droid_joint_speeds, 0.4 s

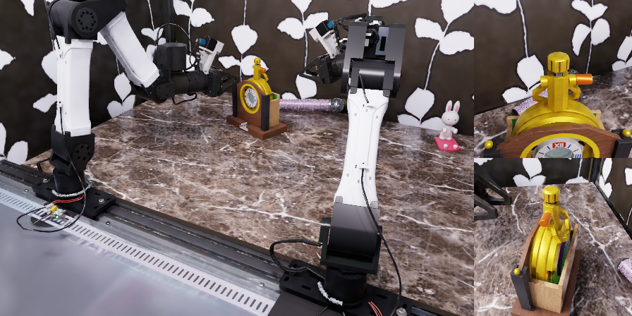R joints 13 137 123 -32 -63 -42, 524 -30 197, 11 94 -31, 99 -12 0, 32. L joints -11 101 40 57 16 2, 461 165 168, 88 -46 -10, -46 -89 0, 33. Camera -500 -400 527, 76 44 -48, 49 -87 -1

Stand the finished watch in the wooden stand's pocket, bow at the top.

[0.00, 0.00, 0.00, 0.00, 0.00, 0.00, 0.67, 0.28, -0.11, -0.43, 0.32, 0.42, 0.03, 0.63]
